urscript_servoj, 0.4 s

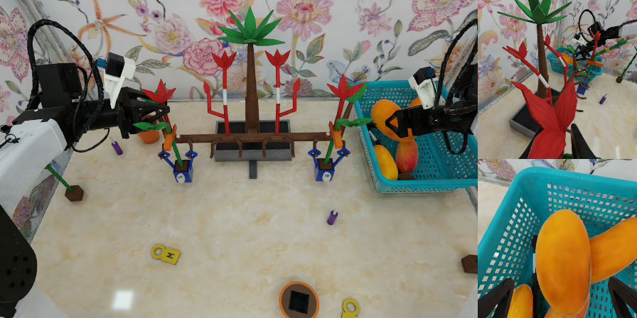R joints -14 123 100 -28 -22 -23, 557 -382 122, 67 22 -71, 30 -96 -2, 93. L joints 7 104 85 -18 72 26, 451 200 277, 36 -91 -18, -91 -39 15, 27. Camera -2 -1 710, 59 7 -80, 4 -100 -5
servoj([-0.2479, 2.1487, 1.7480, -0.4822, -0.3838, -0.4038]) # right
rq_move(1) # right
servoj([0.1275, 1.8205, 1.4852, -0.3108, 1.2629, 0.4600]) # left
rq_move(181) # left

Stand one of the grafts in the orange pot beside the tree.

rq_move(0) # right
servoj([0.1279, 1.8101, 1.4726, -0.3072, 1.2607, 0.4548]) # left
rq_move(183) # left
